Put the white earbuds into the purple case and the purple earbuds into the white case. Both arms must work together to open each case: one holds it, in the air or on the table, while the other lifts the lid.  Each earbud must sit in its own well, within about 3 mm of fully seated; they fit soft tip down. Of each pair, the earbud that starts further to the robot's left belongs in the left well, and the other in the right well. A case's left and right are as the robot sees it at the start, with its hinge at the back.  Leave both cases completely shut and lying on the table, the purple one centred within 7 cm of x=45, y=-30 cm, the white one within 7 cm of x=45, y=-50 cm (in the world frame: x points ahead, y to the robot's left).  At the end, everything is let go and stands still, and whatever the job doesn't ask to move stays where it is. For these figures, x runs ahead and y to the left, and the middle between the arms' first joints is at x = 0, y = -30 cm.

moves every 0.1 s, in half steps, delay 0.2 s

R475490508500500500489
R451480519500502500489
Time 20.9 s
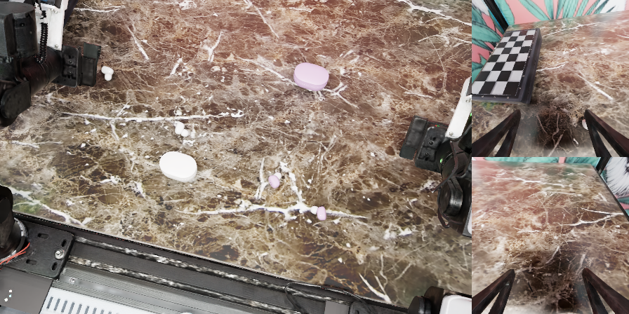C565 R584667339524565572595498470094 L430663381511559580597510479093

R431470528501504502494
R435456536504510501500
R440450538506514500500
R467462525506516500500
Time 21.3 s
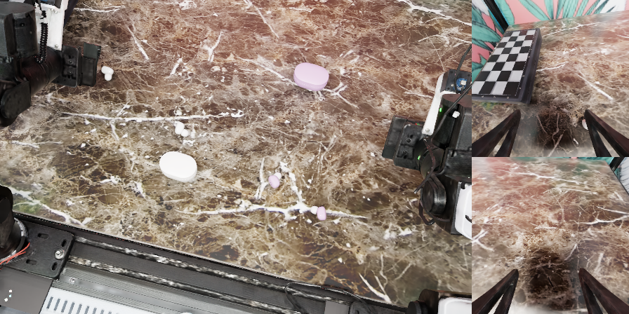C565 R572666342519567572597498476083 L430663381511559580597510479093

R466470521504518501500
R458478521502518499500
R438472531502514499500
R458474528504514499500
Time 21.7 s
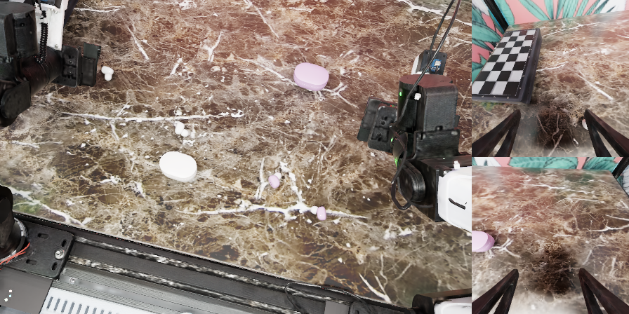C565 R562662346521566572596498474083 L430663381511559580597510479093

R463474526504516499500
R457478526502516499500
R438474533502514499500
R455476526504512499500
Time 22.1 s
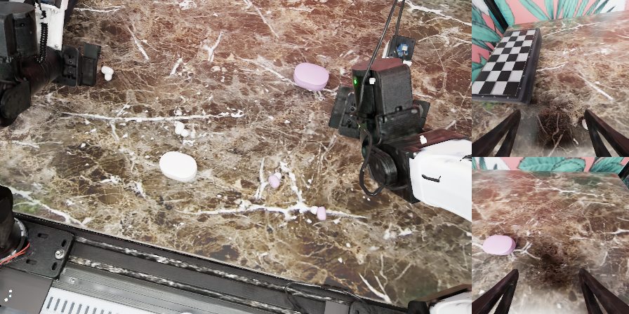C565 R552660350522566572596499472083 L430663381511559580597510479093

R461478525504514499500
R457482524501516498500
R442482532501514498500
R453480527504512499500
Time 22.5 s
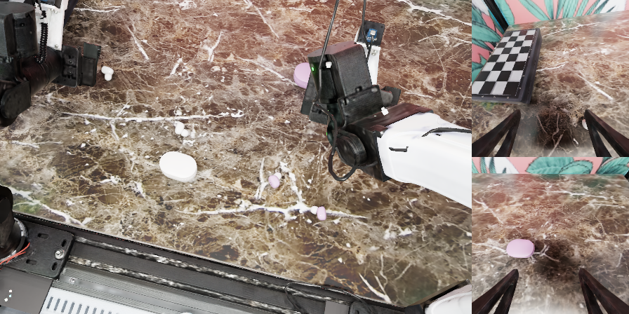C565 R542657354522566571596499471083 L430663381511559580597510479093

R470484520503512497500
R477488516503512497500
R474488519503510497500
R477488516503510497500
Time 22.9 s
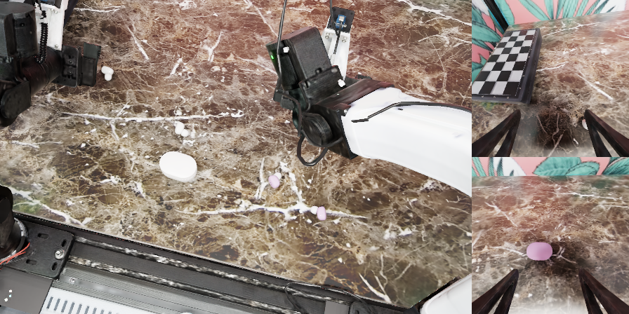C565 R533656358523566571595500470083 L430663381511559580597510479093

R493496514503510497500
R504502514503510497500
R509506512503508495500
R510502514505506497500
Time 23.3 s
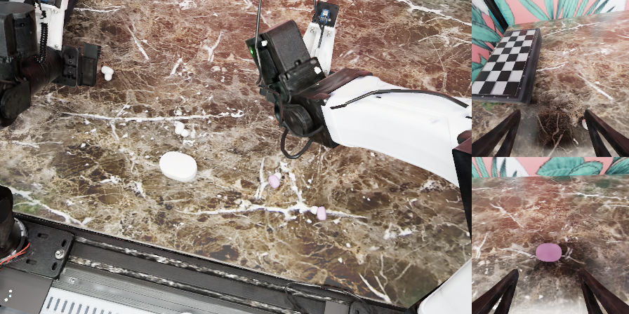C565 R530657360523567571595500469083 L430663381511559580597510479093

R508498516505506497500
R509500518508506498500
R508502514505506497500
R510500514505506497500
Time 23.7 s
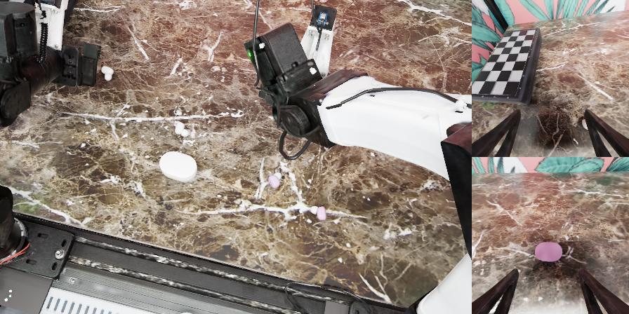C565 R529659360523567570595500469083 L430663381511559580597510479093

R510498514505506497500
R512496513505506497500
R512494513505506497500
R511492512505506497500
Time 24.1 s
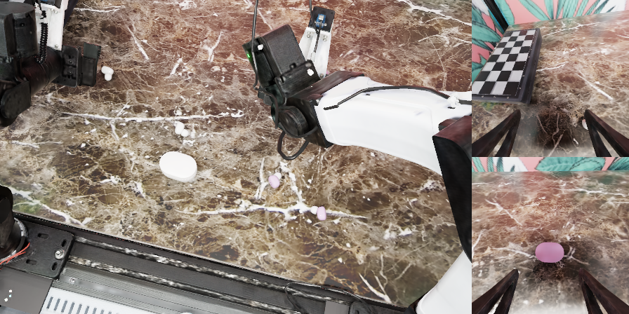C565 R529660361523567570595500468083 L430663381511559580597510479093

R511492512505504497500
R511492512505504497500
R511492510505504497500
R511494510505504497500
R510494508505504497500
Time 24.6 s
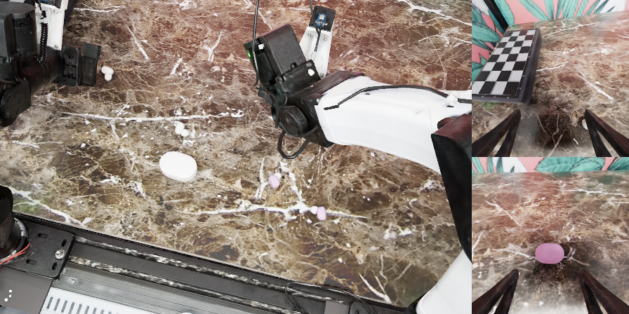C565 R529660361523567571595500468083 L430663381511559580597510479093

R510496508503504497500
R512496505503504495500
R512496505503504495500
R512498505503504495500
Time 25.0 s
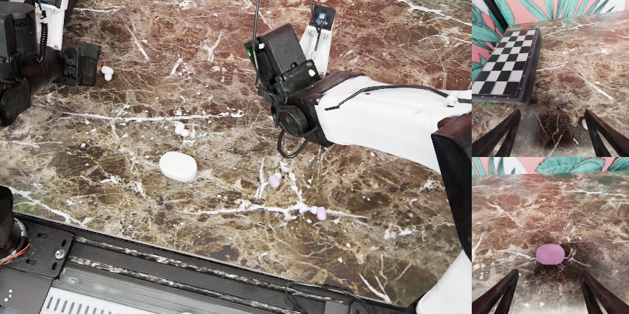C565 R529659362523566571595501468083 L430663381511559580597510479093

R512498505503504495500
R512498505503504495500
R512496505503504495500
R512496505503504495500
R512498505503504495500
R512498505503504495500
R510498506503504495500
R511498503503504495500
R511498503501504496500
R509498504501504496500
R509498504501504496500
R511498503501504496500
R509498504501504496500
R512510513501504496500
R516520523501504496500
R517532535503504495500
R514530540
R506522540
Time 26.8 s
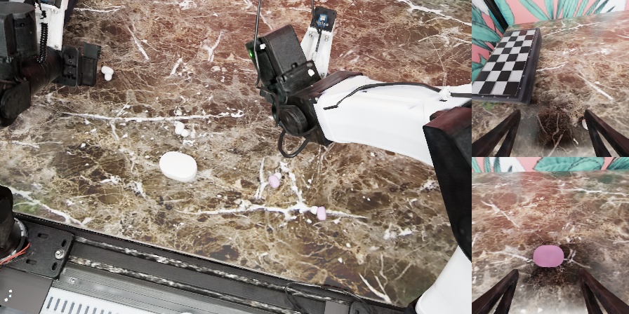C565 R531663363526567570594499466083 L430663381511559580597510479093

R501508535506500500500
R498502532507500502500
R495500530507500502500
R495504528505500503500
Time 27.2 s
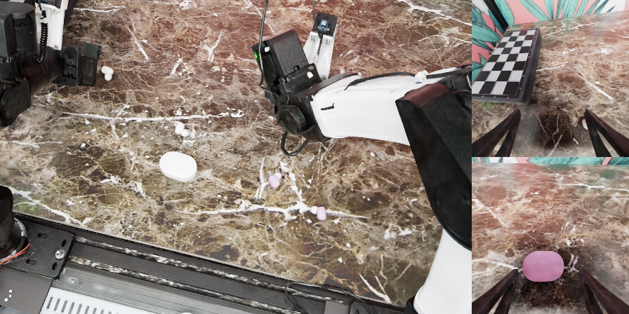C565 R533668366528566569594497465083 L430663381511559580597510479093

R496506526
R496502524505498503500
R495502522505498503500
R492504519505498503500
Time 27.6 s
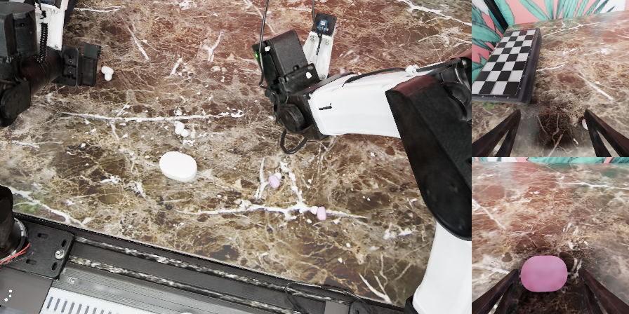C565 R534671368528566570594497465083 L430663381511559580597510479093

R494504516
R495502514
R495498512
R497496511
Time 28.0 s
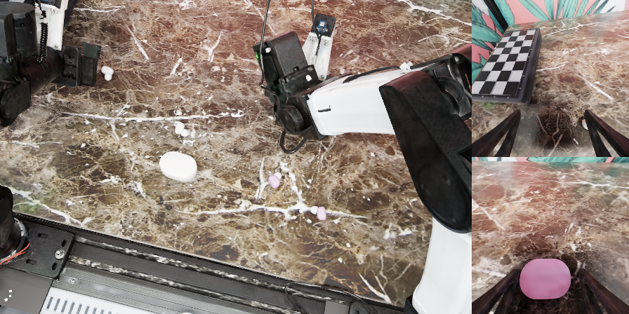C565 R533672369527566570594498465083 L430663381511559580597510479093

R497496511
R496498509
R496498509
R496498509
R496498509
R496498509
R496496509
R498496509
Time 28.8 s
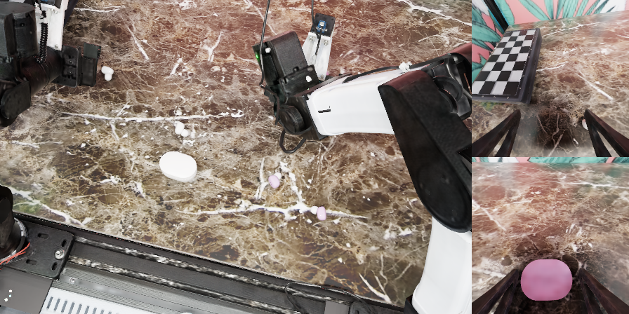C565 R533672369527565571594498466083 L430663381511559580597510479093

R498494507
R499496504
R499496504
R499496504
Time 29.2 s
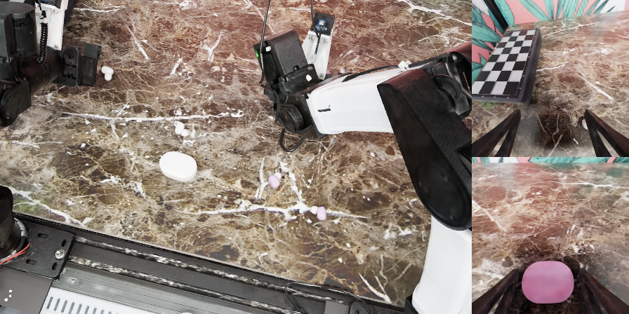C565 R533672370527565571594499466083 L430663381511559580597510479093

R499496504
R499496504
R499496502
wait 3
R500500500501500502470 L500500500500500500489
R500500500501500502470 L500500500500500500489
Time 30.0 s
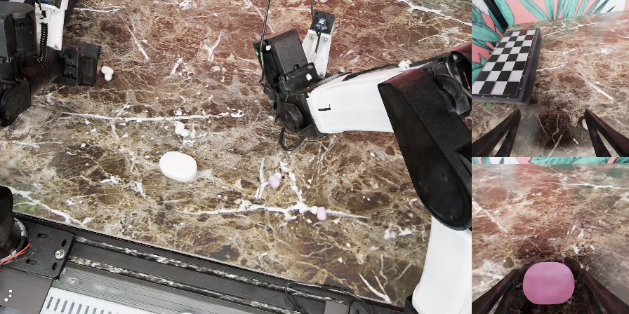C565 R533672370527565571594499466083 L430663381511559580597510479093

R500500500500500500485 L500500500500500500493
R500500500500500500495
R500500500500502500495
R500500500500502500495
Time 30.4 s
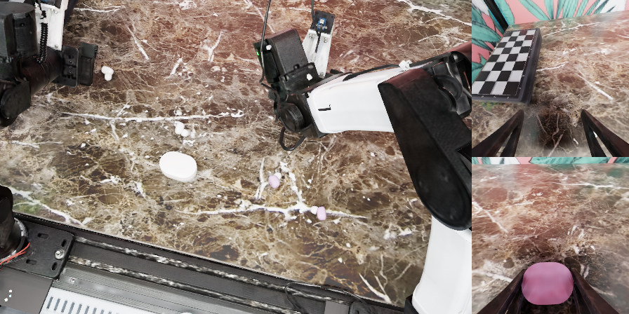C565 R533672371526565571594499466059 L430663381511559580597510479083

R500500500500500500505 L504496499500510500500
L509494496499520498500
R501486498 L516490492501534498500
R501474498 L522484488501546496500
R501452498 L531480486503556495500
R501428498 L539480482501562496500
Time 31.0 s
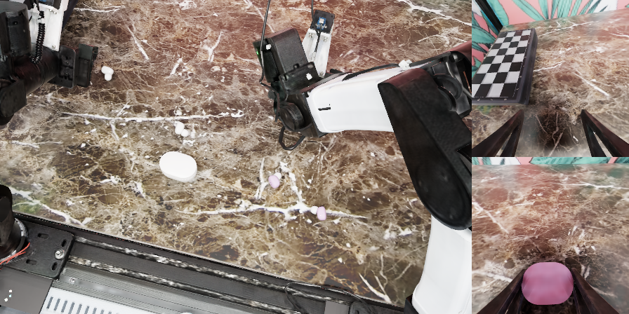C565 R533672371526565571594499466059 L430663380519559578595509470083

R487432499502486501500 L547476482503564495500
R473448499502470501500 L548468485505566495500
R463476493500456500500 L548466485507566494500
R456490489499450498500 L547470482504566493500
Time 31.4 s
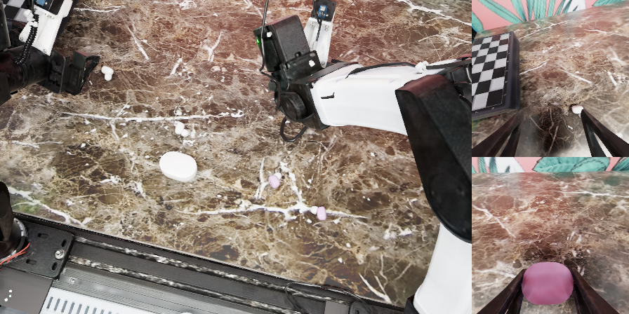C565 R531664371522565573596500471059 L434662378540560569584505446083

R449492488500446500500 L545478476500566494500
R443484494504444501500 L544484472498566492500
R437476498507442504500 L544484470498566492500
R437476496507442504500 L543484466497566490500
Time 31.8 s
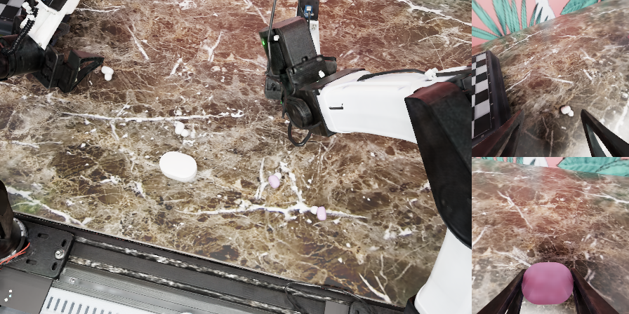C565 R525666370505568573600498495059 L438658377559558556566505425083

R434476494507442504500 L542484464496566491500
R432476493507442504500 L541486460496564491500
R432476491505442505500 L539488459495564489500
R430478491505442505500 L538490455493562489500
